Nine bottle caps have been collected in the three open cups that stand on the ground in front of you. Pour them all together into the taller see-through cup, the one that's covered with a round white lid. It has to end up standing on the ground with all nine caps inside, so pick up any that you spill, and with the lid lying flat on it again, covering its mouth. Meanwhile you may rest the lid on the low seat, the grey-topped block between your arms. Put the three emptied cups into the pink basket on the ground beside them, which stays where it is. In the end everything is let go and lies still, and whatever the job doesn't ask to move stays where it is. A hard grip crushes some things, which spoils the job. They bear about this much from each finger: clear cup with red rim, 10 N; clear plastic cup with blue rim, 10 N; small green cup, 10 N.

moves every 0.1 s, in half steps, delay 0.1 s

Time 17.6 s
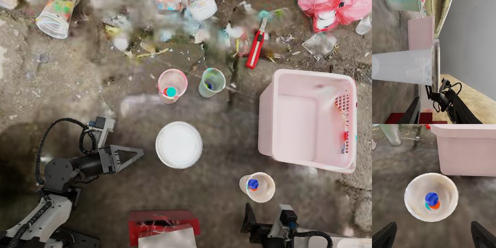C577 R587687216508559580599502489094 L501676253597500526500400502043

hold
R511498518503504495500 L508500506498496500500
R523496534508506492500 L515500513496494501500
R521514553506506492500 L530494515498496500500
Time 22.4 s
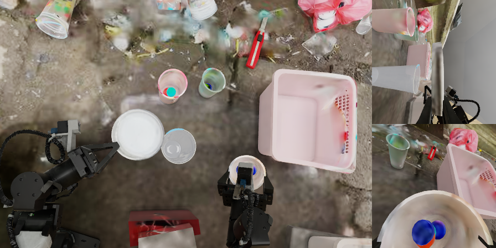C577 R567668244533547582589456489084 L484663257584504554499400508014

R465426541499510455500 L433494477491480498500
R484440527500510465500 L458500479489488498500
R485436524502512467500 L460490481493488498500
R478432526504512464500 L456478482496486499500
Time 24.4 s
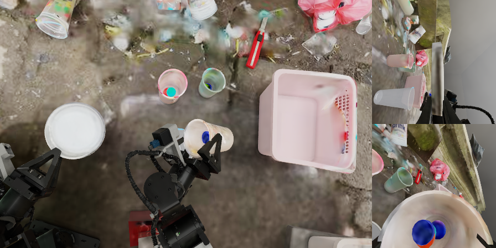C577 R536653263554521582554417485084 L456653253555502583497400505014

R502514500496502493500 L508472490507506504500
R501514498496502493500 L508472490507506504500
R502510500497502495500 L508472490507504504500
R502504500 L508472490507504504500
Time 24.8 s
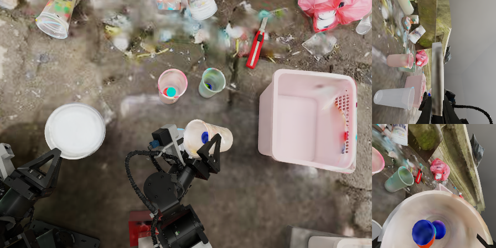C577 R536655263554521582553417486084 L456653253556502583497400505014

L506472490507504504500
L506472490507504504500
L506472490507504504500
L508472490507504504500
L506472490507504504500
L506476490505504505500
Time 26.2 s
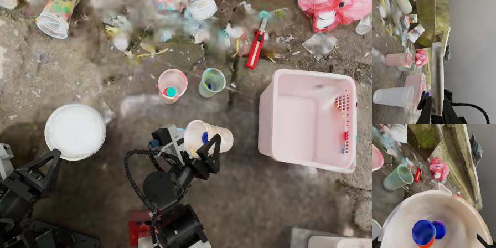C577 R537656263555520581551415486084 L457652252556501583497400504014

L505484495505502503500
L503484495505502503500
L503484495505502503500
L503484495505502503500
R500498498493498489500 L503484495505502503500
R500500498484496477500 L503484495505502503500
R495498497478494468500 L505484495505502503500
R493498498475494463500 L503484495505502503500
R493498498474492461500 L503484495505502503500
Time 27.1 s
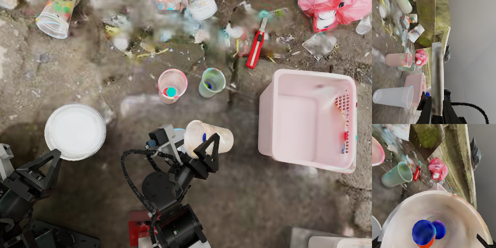C577 R536656262555520581544410493084 L457652252556501583497400504014

R493494498472492460500 L503484495505502503500
R493492498472492460500 L503484495505502503500
R493492498472492460500 L503484495505502503500
R492492500475494467500 L503488495
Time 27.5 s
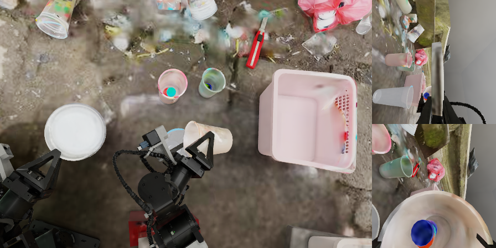C577 R534656262555520581527404505084 L457651252557501582497400503014

R494490499481496474500 L503494495
R496492499476494469500
R500494498470492460500
R502494500465490451500
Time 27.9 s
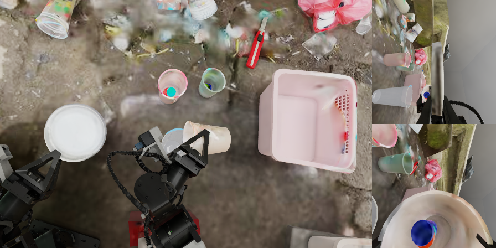C577 R533656262555520581513402515084 L457650251557500582498400502014

R502494500463490447500
R502494500462488445500
R502494500462488445500
R502494500460488446500
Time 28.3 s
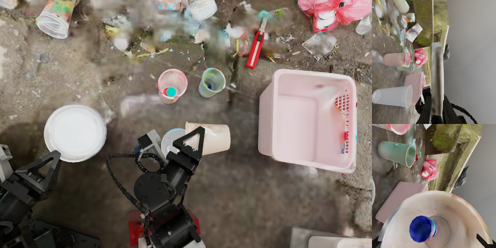C577 R533656262555520581489405530084 L457650251557500582498400501014

R502494500463488447500
R502494500463488447500
R502494500460488446500
R502494500470492460500
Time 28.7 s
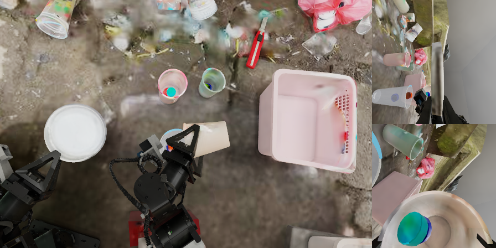C577 R533656262555520581465417543084 L457650251557500582498400501014

R502494500479496474500
R502494500488498484500
R502496500491498490500
R502498500492500494500
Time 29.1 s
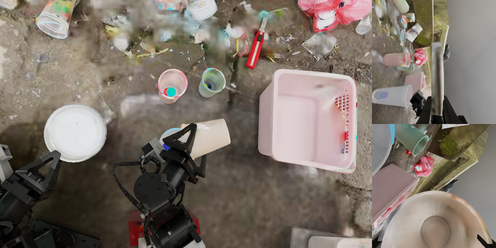C577 R533656262555519581455425549084 L457650251557500582498400501014

R502498500495500495500
R502498500495500495500
R502498500495500497500
hold
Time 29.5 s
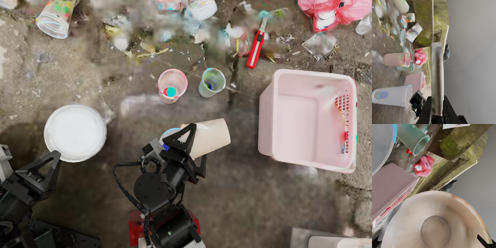C577 R533656262555519581453426549084 L457650251557500582498400501014

hold
hold
hold
hold
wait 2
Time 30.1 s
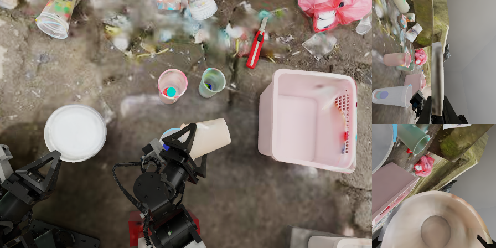C577 R533655262555520581453427550084 L457650251557500582498400502014

hold
hold
hold
hold
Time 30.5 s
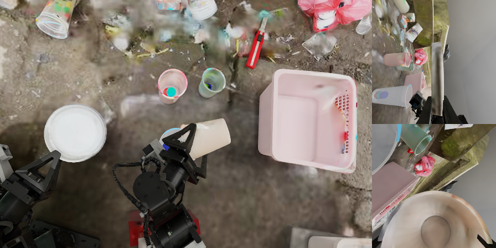C577 R533656262555521581452428551084 L457650251557500582498400502014

hold
R500498500522508530500
R500498500541514560500
R500498500558520585500
R500498500567524597500
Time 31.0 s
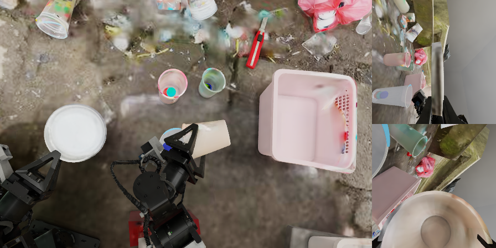C577 R533656262555521581465418545084 L457650251557500582498400502014

R500498500573526604500
R500498500575526607500
R500500500575526607500
R500500500576526609500
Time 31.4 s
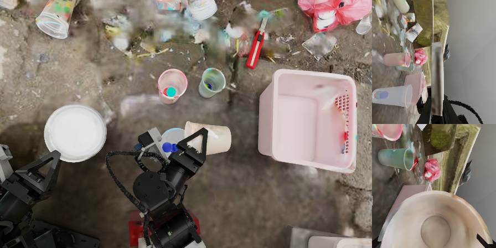C577 R533655262555521581512402517084 L457650251557500582498400502014

R509490510556518587500
R517480519538510563500
R536474537526506547500
R555478550520504540500
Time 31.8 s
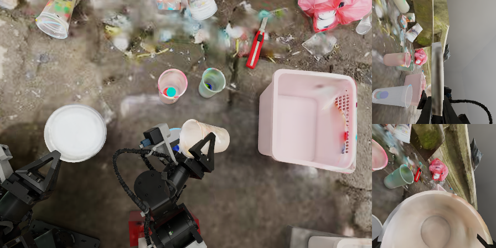C577 R534653263555521581548413490084 L457650251557500582498400501014

R558486552517502535500
R559498549513502530500
R557504548513500528500
R564504550513502530500
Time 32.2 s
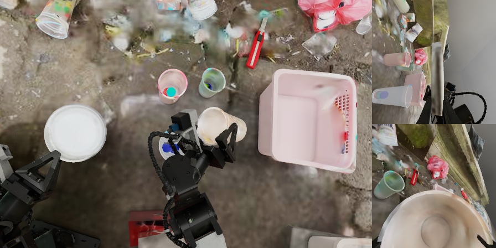C577 R546650270557523579559422480084 L457650251557500582498400501014

R544500539512500524500
R547498534512500524500
R553502530509500527500
R568504533507504529500
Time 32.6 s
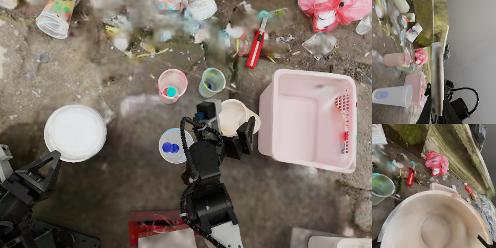C577 R556651275559526577565428474084 L457650251557500582498400501014

R556506526506504523500
R553506522506504523500
R555506524507504527500
R569500529509506531500
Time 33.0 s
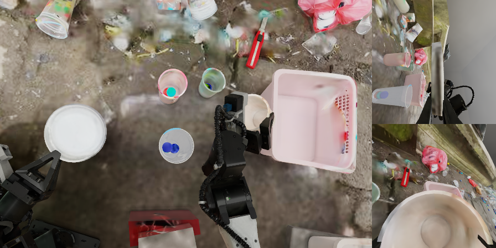C577 R567650278560529574570436468084 L457650251557500582498400501014

R557500521508506525500
R554500520510506524500
R556502526512506526500
R568496533515510527500
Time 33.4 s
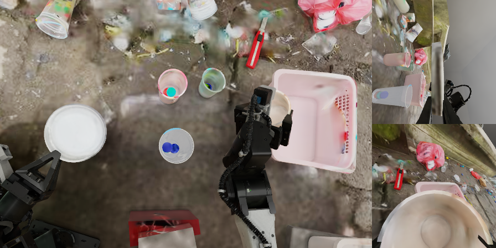C577 R578648281562533571574445461084 L457650251557500582498400501014

R560498527514508523500
R560502529517508520500
R557508533519506520500
R569508545523508519500
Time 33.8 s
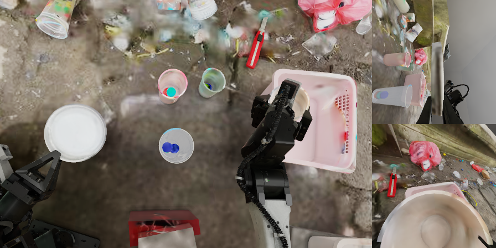C577 R589647284565534568575454452084 L457650251557500582498400501014

R558504537520508516500
R558504535524508515500
R559504539527506516500
R571508545531508517500
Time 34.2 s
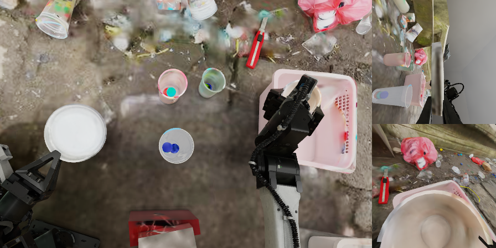C577 R599651288568536565574461445084 L457650251557500582498400501014

R558502537528506514500
R555512530524506515500
R552518529523506517500
R561526531522508521500
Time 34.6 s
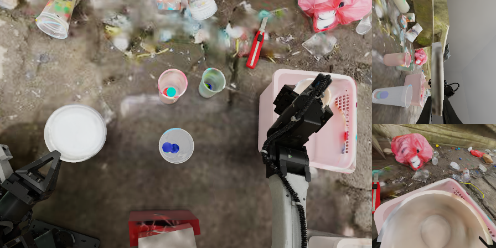C577 R609656291570537562572469438084 L457650251557500582498400501014

R558526525519508518500
R559538514514510523500
R557546507510512526500
R564554503508514533500
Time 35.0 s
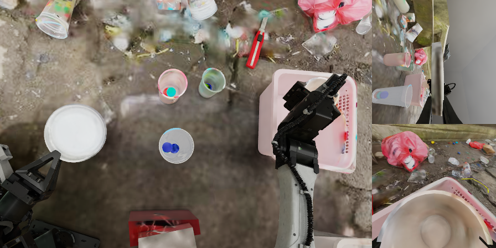C577 R619660293571539559569479431084 L457650251557500582498400501014

R549548500504510526500
R547560491501512531500
R544568485500514535500
R540562488500514535500
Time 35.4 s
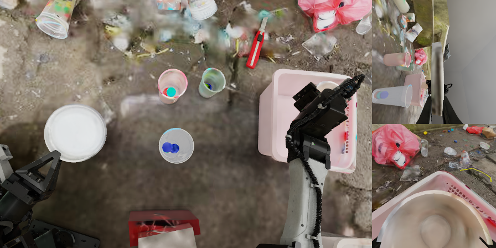C577 R628666293571546553565488425084 L457650251557500582498400501014

R555570489502514533500
R560578492503514528500
R553572497504510524500
R545576506504506517500
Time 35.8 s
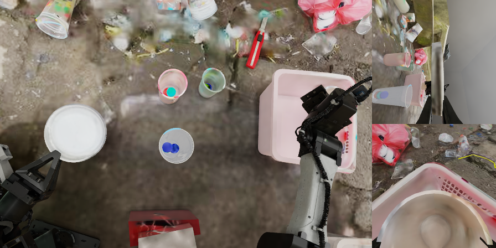C577 R637673291569555547559496419084 L457650251557500582498400501014

R537572516505502511500
R528560520506500507500
R525546525509498504500
R520528522511498502500
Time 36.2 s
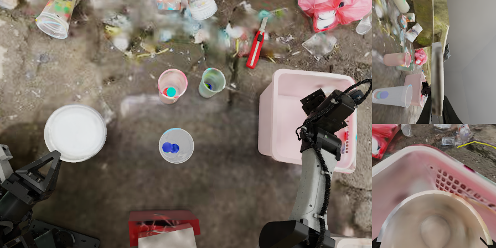C577 R642685291567560543556497417084 L457650251557500582498400501014

R520512522515498501500
R517498520516498498500
R517494519516498498500
R514494517514498499514
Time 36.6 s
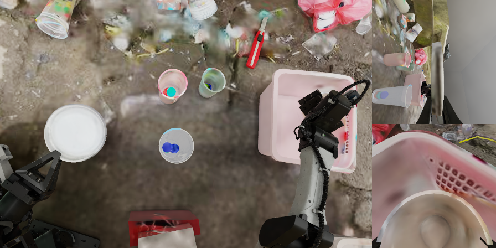C577 R643688292567561543556497417084 L457650251557500582498400501014

R512498516512498499511
R512498514510498500507
R512500514510498500500
R512500514510498500500
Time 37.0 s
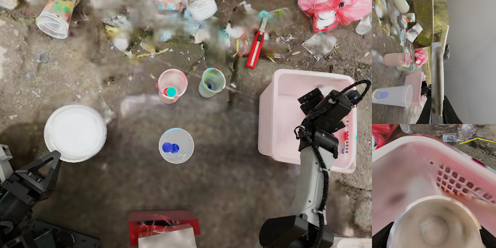C577 R644688292567560544556498417093 L457650251557500582498400501014

R512500514510498500500
R506492509510500500500
R501486504511500502500
R485470496509498502500
R470454489506498501500
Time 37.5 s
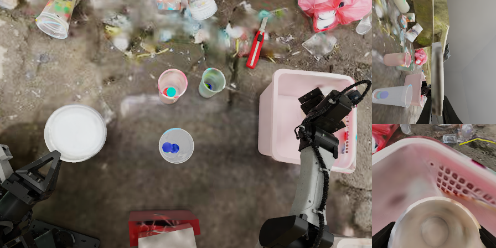C577 R644688292567560544556499417093 L457650251557500582498400502014

R440432490506484501500
R416398494508472500500
R395370509514458499500
R414386517514462497500
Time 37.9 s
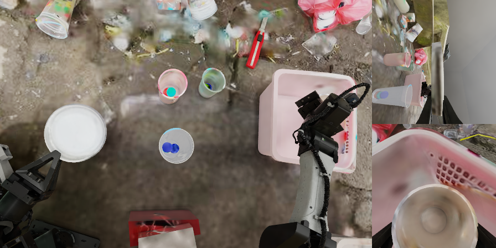C577 R639684289564561546559499419093 L457650251557500582498400502014

R413400521513456495500
R411428522509452494500
R397436527509444494500
R387430534512442491500
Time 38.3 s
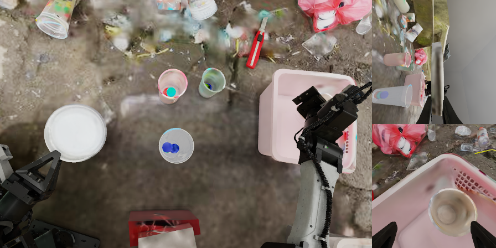C577 R628672292555559559572502431093 L457650251557500582498400502014

R384420538516444490500
R401424532518452489500
R404436529516456490500
R401450524514458490500
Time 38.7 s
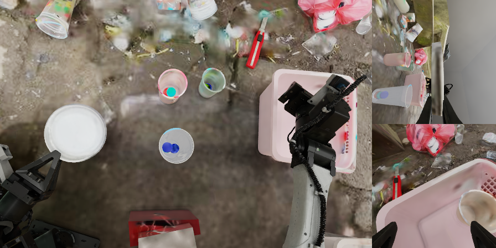C577 R614668297541557571586503448093 L457650251557500582498400502014

R395456525512458491500
R386456523512456491500
R384452522514454490500
R384452516515454492500
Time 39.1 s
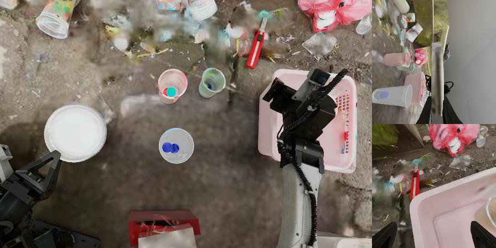C577 R601668301529556577593502463093 L457650251557500582498400502014

R414450511515464492500
R413452507515464492500
R408452504517462494500
R394456503517458494500
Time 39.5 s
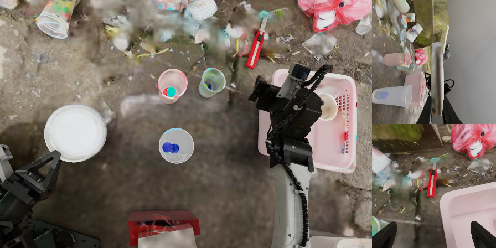C577 R589668303518556581597501478093 L457650251557500582498400502014

R382458504519454493500
R380462504521452493500
R387464501521454495500
R397480498519456495500
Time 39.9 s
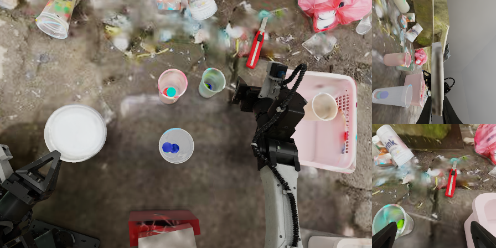C577 R575670304504554584600501495093 L457650251557500582498400502014

R404492494520460497500
R406500494520460497500
R420508495516468498500
R434504500516474498500
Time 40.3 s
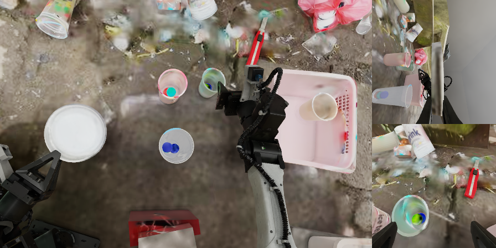C577 R563677303491554584599502510093 L457650251557500582498400502014

R449508502514478499500
R459516502510482498500
R463524501508484498500
R465530500504484499500
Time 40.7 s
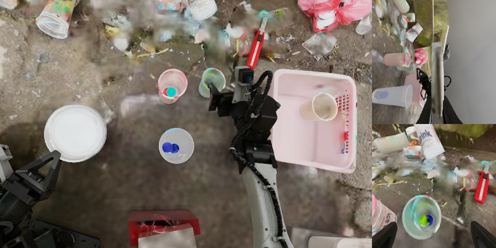C577 R559678304486551585599501515093 L457650251557500582498400502014

R467538500502486500500
R471540499500486500500
R473536498500488500500
R472536496500488498500
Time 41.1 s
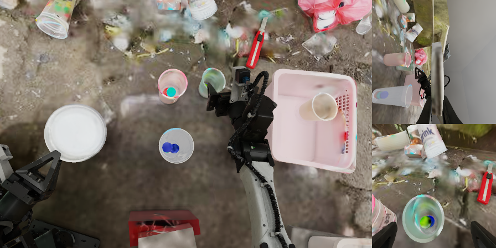C577 R557681305485551585599501517093 L457650251557500582498400502014

R472536496500488498500
R472534496500488498500
R474530496500488500500
R474524496500490500500
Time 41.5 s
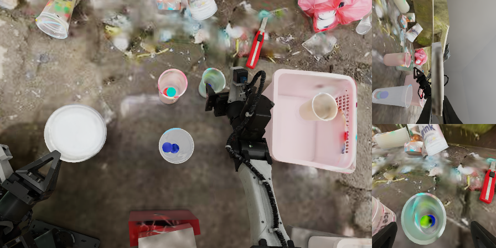C577 R557683305485552584599501517093 L457650251557500582498400502014

R476520495502490500500
R476518495502490500500
R476518495502490500500
R476518495502490500500
R476518495502490500500
R476518495502490500500
R478516495502490500500
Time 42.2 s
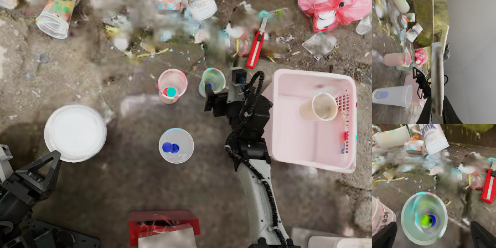C577 R556684305484552584598501518093 L457650251557500582498400502014

R485510497502492500500
R494502499
hold
hold
